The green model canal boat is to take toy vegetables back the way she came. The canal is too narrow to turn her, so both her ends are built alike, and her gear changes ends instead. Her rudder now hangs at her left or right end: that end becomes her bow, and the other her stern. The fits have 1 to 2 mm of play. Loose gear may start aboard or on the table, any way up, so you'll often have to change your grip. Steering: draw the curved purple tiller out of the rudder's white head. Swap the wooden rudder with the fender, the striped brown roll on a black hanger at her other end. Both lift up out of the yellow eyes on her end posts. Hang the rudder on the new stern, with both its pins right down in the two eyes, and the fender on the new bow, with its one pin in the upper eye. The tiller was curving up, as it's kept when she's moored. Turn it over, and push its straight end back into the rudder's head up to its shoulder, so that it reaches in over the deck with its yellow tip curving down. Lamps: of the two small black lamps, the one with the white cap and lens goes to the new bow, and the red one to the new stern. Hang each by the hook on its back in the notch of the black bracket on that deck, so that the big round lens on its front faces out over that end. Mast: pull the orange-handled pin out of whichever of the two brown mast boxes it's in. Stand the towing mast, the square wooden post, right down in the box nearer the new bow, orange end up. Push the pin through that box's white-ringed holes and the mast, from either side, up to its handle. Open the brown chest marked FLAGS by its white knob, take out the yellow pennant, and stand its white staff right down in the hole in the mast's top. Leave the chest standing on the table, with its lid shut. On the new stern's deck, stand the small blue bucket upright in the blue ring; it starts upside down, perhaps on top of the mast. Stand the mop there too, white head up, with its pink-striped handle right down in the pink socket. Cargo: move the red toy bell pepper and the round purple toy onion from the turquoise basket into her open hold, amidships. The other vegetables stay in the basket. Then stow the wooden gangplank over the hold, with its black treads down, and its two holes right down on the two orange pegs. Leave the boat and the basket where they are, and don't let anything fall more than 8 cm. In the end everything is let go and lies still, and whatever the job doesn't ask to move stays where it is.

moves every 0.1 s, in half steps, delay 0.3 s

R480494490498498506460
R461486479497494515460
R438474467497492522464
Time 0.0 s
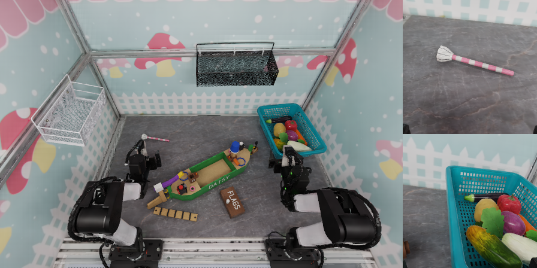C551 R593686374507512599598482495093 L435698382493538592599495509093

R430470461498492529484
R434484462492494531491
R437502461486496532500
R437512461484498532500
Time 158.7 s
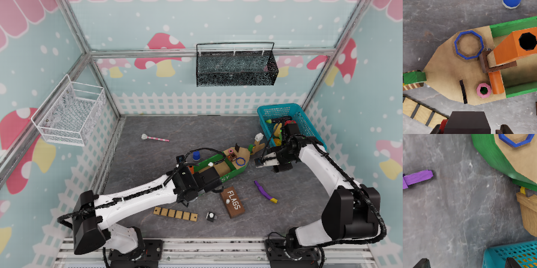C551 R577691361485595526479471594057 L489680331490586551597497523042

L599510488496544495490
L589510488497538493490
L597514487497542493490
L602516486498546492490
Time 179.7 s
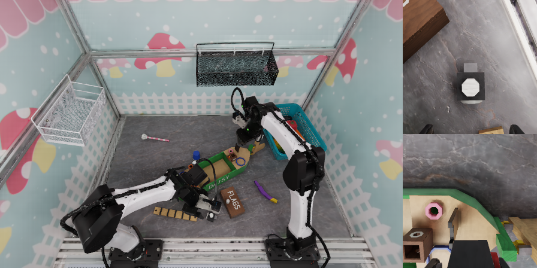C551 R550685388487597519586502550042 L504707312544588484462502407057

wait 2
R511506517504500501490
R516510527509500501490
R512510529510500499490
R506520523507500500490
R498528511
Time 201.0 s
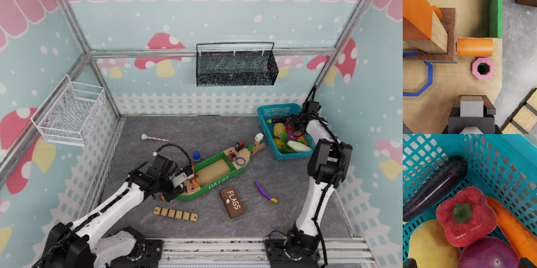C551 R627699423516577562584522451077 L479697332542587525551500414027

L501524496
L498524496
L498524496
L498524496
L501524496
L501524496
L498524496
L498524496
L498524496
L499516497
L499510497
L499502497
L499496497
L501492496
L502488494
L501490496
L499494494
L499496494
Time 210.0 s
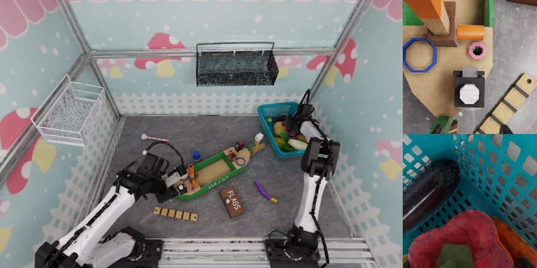C551 R631712435518576562584521450073 L474690329543587524550499414042

R496506495496500502491
R496506495496498502491
R494506494496498502491
R494506494497498501495
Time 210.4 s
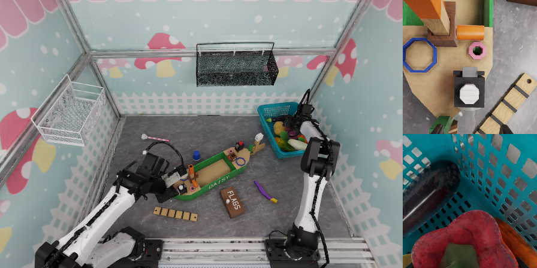C551 R631712435518576562584521450066 L474690329543587524550499414042

R494506494497498501495
R494506494497498501495
R496506495497498501506
R496506495
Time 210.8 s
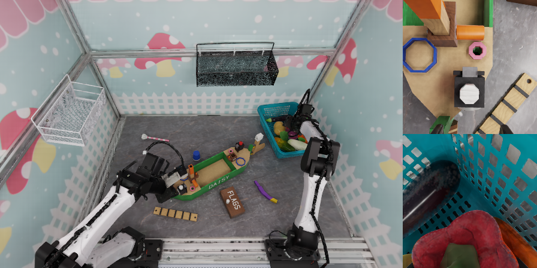C551 R631712435518576562584521450065 L474690329543587524550499414042

R496506495
R496506495
R496504495
R496506495
R496504495
R496504495
R496504495
R496504495
R496504495
R496504495
R498494496
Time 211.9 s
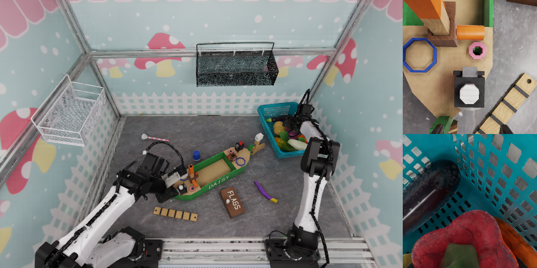C551 R631712435518576562584521450065 L474690329544587525550499414042

R502484497498500499500
R502472497
R501460498
R503438499
R504420501
R508392505506502499500
R517364511510504495500
R523340520517504492500
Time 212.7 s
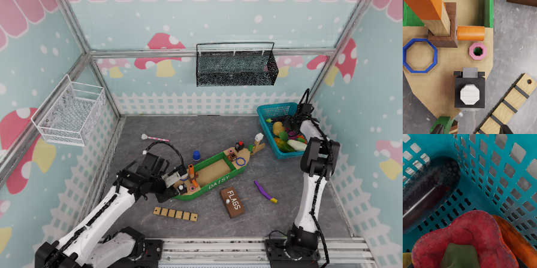C551 R630712433516579559584520450065 L474689329544587525550499414042

R530358524521506490500
R531360522521506490500
R503368528532504495500
R475354539546504499500
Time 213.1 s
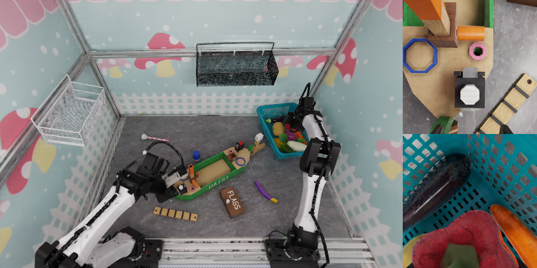C551 R627703432512583555585520451065 L474689329544587525550499414042

R478364538546504499500
R497342546549504494500
R519336548550506489500
R535346542546508487500
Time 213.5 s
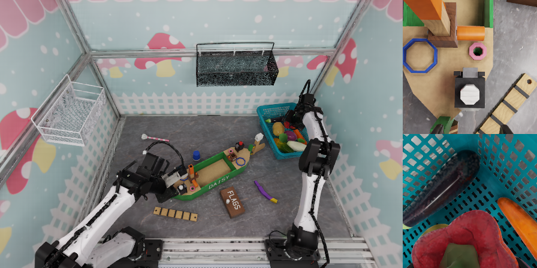C551 R623702431509585553584522451065 L474689329544587525550499414042

R539348542546508487500
R538348541546508487500
R537354538545508486500
R501362532548504493500
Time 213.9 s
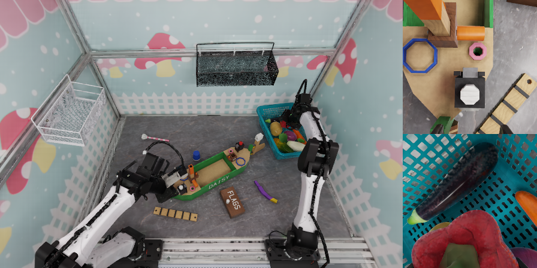C551 R619700432507583555584525452065 L475689329544587525550499414042

R469388523549500501500
R456432512539498506500
R437466505536494511500
R420480503535490513500
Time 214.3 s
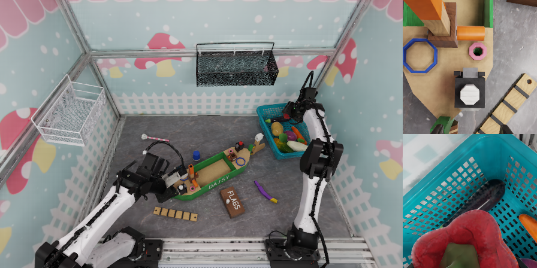C551 R620681434510571570584532456065 L475689329544587525550499414042

R418484494532490514500
R419466488538490515500
R425454480541490515500
R426460471541488515500
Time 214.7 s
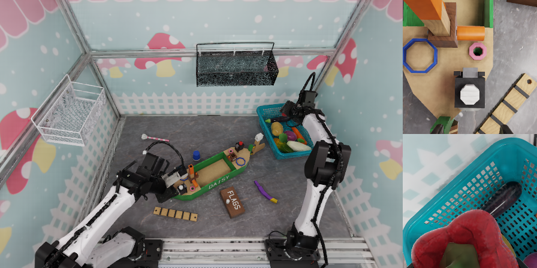C551 R610680430504564577583541461065 L475689329544587525550499414042

R425464465538488515500
R424470463537486517500
R425476458532486516500
R442476472527488513500
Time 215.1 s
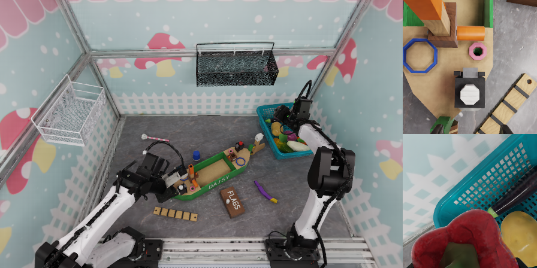C551 R600677423497552585580552471065 L475689329544587525550499414042

R437476476523488513500
R428482475517488514500
R414492463511486517500
R430496471508488513500
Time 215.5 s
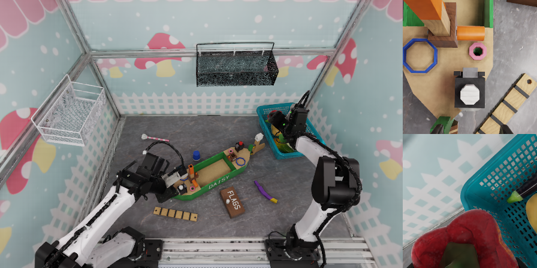C551 R591675416490544589578559480065 L475689329544587525550499414042

R429496487498490511500
R425498501488492511500
R419502504482492510500
R414500508472492506500
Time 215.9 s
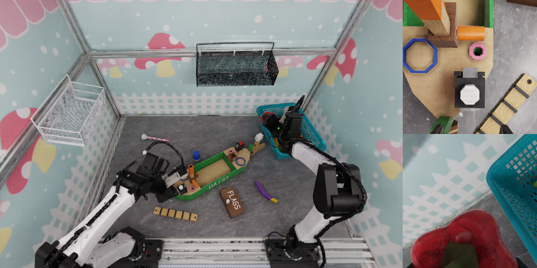C551 R580673411482540590575565486065 L475689329544587525550499414042

R418514509463496502500
R441534507462498499500
R438554496453500496500
R437566483446500491500
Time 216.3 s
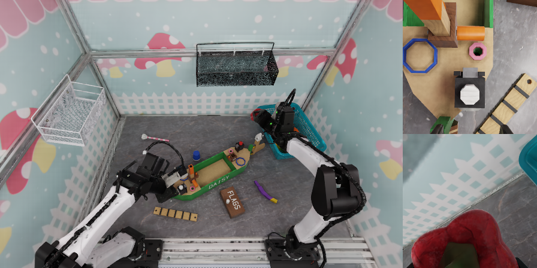C551 R565665412473543586571569488065 L475689329544587525550499414042

R447560487455500492500
R442550472454498489500
R446552462452500486500
R438546452450498482500
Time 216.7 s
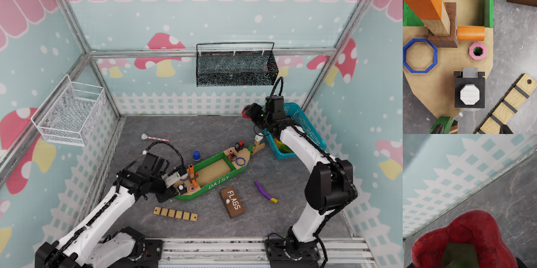C551 R555663412471554579571567480065 L475689329544587525550499414042

R432548439449496479500
R448554437449496479500
R457562431453494477500
R460568426455490473500
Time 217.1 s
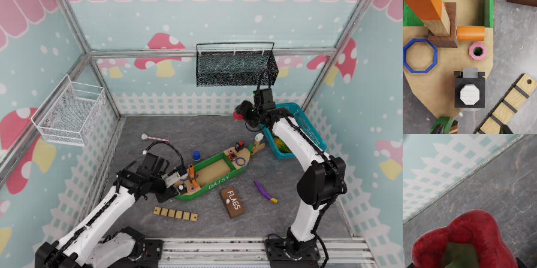C551 R542659406470568567575560472065 L475689329544587525550499414042

R454568420458486473500
R463562440466488475500
R461566446474482478500
R458574447478474479500
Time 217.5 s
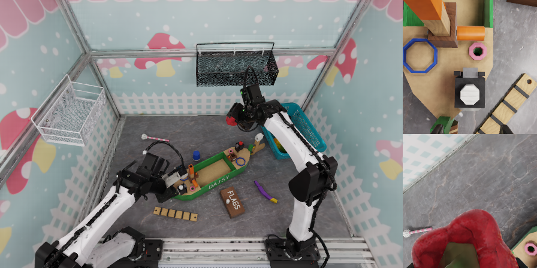C551 R534659395472579554580550468065 L475689329544587525550499414042

R453574451483470479500
R444584447489460481500
R440588446492454483500
R451572461496460488500
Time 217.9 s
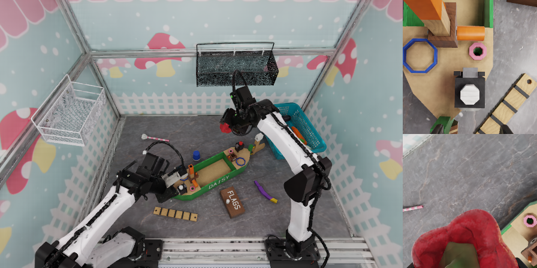C551 R528661388471584547585545472065 L475689329544587525550499414042

R446550465505458496500
R443542463512454500500
R452540467512460500500
R447544461511456502500
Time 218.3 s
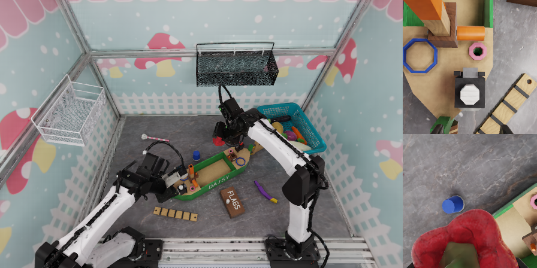C551 R520672380470588536592537485065 L475689329544587525550499414042

R444548458512452503500
R453544462511458502500
R451548454513454502500
R451548451515452503500
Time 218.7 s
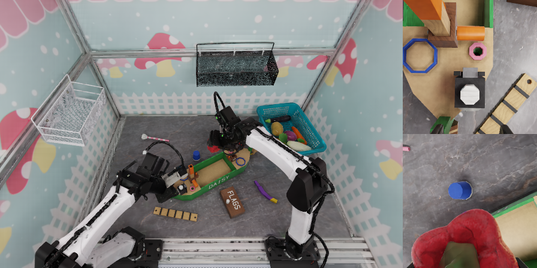C551 R515678374464587534593537503065 L475689329544587525550499414042

R461542458512460503500
R464554464511464502500
R469568470511470505500
R478562476508476503500
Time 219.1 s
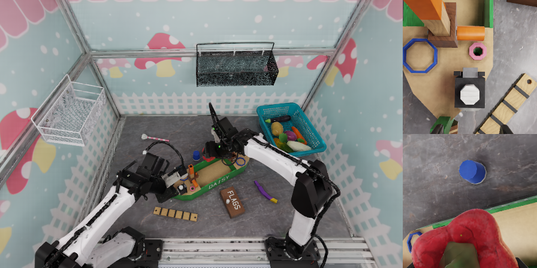C551 R509684367457586529590537523065 L475689329544587525550499414042

R479570484506482502500
R478566497507486504500
R484566499503490502500
R487574494501490498500
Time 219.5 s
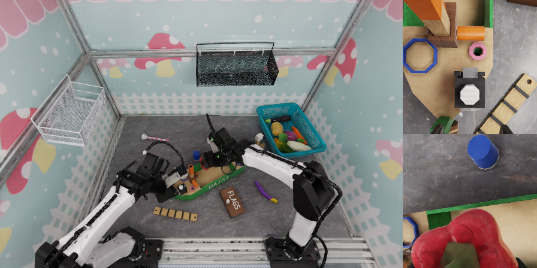C551 R507693362454585527587537533065 L475689329544587525550499414042

R486574496501492498500
R490584493498492496500
R492578490496492495500
R492570490496492495500
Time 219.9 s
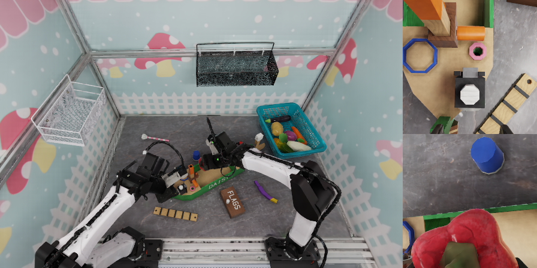C551 R506697363450582530585539536065 L475689329544587525550499414042

R494564491496492495500
R495568490496492495500
R495574490494492494500
R495574490494492494500
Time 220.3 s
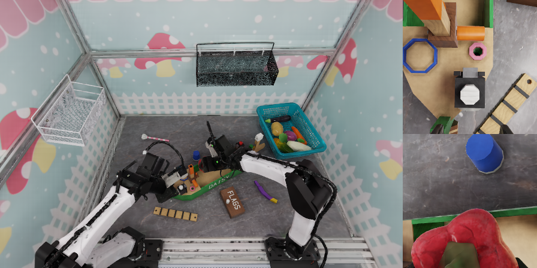C551 R506701363450581530585539536065 L475689329544587525550499414042

R495576492495494492500
R495580492495494492500
R495582492495494492500
R495580492495494492500
